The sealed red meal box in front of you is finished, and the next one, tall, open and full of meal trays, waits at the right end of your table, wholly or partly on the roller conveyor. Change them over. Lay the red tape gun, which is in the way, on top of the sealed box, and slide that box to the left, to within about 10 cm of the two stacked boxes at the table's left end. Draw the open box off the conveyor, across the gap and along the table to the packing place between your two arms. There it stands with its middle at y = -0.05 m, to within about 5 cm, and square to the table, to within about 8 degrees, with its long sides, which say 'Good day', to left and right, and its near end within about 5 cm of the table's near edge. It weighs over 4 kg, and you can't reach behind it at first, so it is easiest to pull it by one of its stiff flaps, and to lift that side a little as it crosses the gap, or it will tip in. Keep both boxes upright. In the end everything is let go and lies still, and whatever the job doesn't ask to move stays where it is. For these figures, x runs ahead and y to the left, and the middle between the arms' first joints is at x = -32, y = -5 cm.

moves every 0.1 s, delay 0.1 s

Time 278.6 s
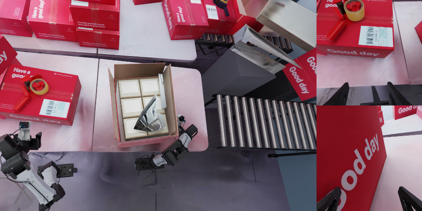C567 R594823340442520579579534550093 L401774293499575566600500501061

R429491479476489551500
R430494476476488549500
R431496475476488547500
R431498474476487545500
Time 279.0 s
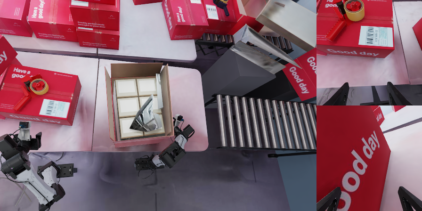C567 R589824339440520578574551544093 L401774293499575566600500501061

R432499473476487544500
R432501471476485542500
R431502470476484541500
R432504468476484540500
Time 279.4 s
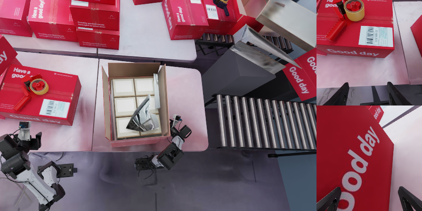C567 R583826337438520576564569534093 L401774293499575566600500501061

R429506466474485540500
R434505466477485537500
R433506465476485536500
R434507465475485536500
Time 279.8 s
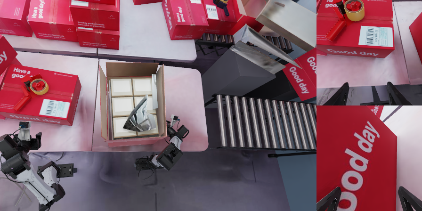C567 R577827335434520573555579527093 L401774293499575566600500501061

R434508463473486536500
R433508461472486535500
R434509460472485533500
R435510459472484531500
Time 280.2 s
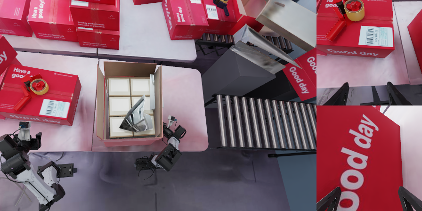C567 R571829333431520569543588518093 L401774293499575566600500501061

R437511458471484530500
R438512457470484529500
R443511459473485527500
R445512458473486525500
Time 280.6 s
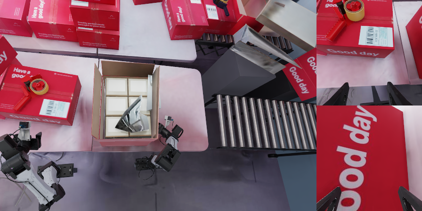C567 R565830330425520563534594510094 L401774293499575566600500501061

R441513457471485526500
R442513457470486527500
R445513458472487525500
R452512460475488521500
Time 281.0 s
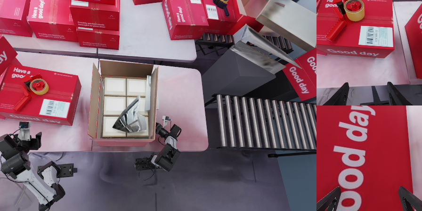C567 R561830329422519559527596505094 L401774293499575566600500501061

R457511462476489518500
R450513459472487521500
R449514458469488522500
R451513459471488520500
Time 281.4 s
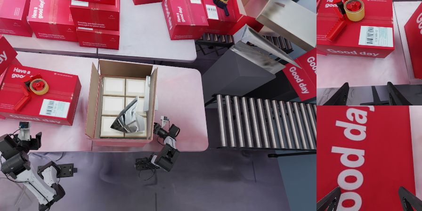C567 R558831328420518557523597501094 L401774293499575566600500501061

R455513461474488517500
R461512464478489515500
R466512467479491514500
R468512468480491513500
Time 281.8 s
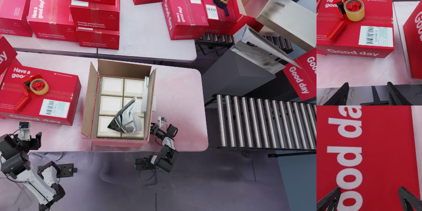C567 R554831326417518553519598495094 L401774293499575566600500501061

R468512468481491512500
R500500500500500500500
hold
R499501498
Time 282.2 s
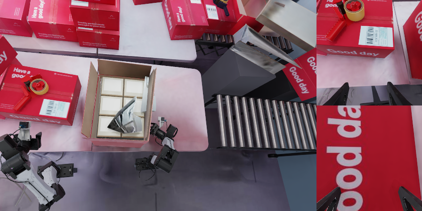C567 R554831326417518554519598496094 L401774293499575566600500501061

R496503494495499503500
R495504493493499504500
R494505491491499505500
R494505491491499506500
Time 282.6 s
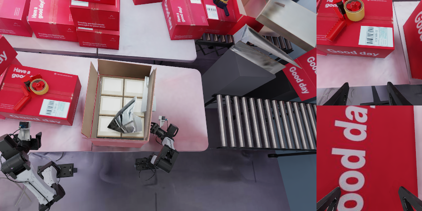C567 R555830327418518554522598502094 L401774293499575566600500501061

R494505491490499506500
R494505491490499506500
R494505491490499506500
R494505490489499507500
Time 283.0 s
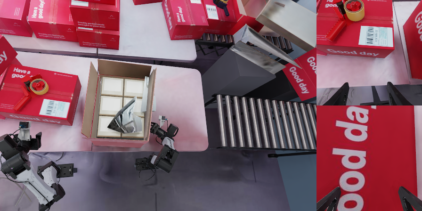C567 R555830328418518554523597503094 L401774293499575566600500501061

R493506490489499507500
R493506490489499507500
R493506490489499507500
R493506490489499507500
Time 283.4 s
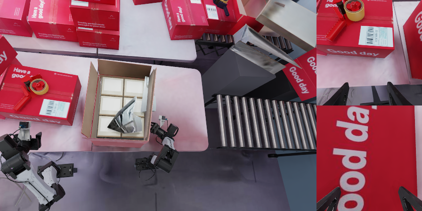C567 R555830328418518554523597503094 L401774293499575566600500501061

R493506490489499507500
R493506490489499507500
R493506490489499507500
R493506490489499507500
R494506490489500507500
R495505491491500506500
R495504493492500505500
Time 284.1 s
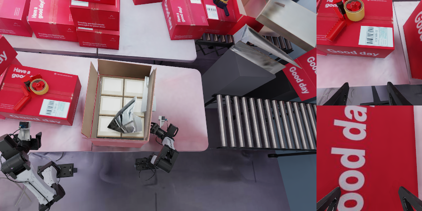C567 R555830327418518554522598500094 L401774293499575566600500501061

R495504493492500505500
R495504493492500505500
R495504493493500505500
R495504493493500505500
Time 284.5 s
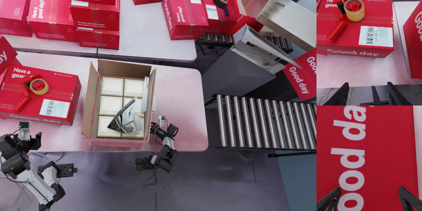C567 R555830327418518554521598499094 L401774293499575566600500501061

R495505493493500504500
R495505492493499504500
R495505492493499504500
R495505492493499504500
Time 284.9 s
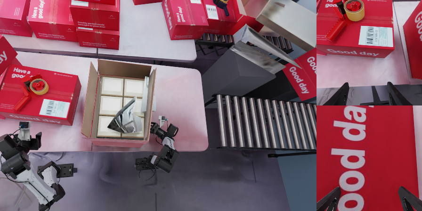C567 R555830327418518554521598499094 L401774293499575566600500501061

R496504494494500504500
R496503494494500504500
R497503495494500504500
R496503494494500504500
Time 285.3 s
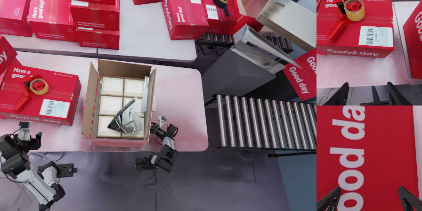C567 R555830327418518554521598499094 L401774293499575566600500501061

R496503494494500504500
R500504503489496507500
R504505512483493510500
R505505520479490512500
R499503516478488514500
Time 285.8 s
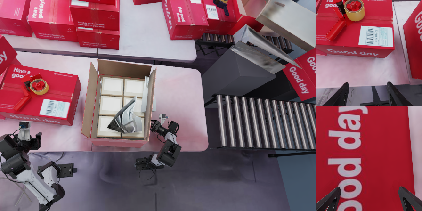C567 R558831333416519550519598494094 L401774293499575566600500501061

R489502509476488515500
R484500506474488516500
R480497507473489516500
R479496510472489516500
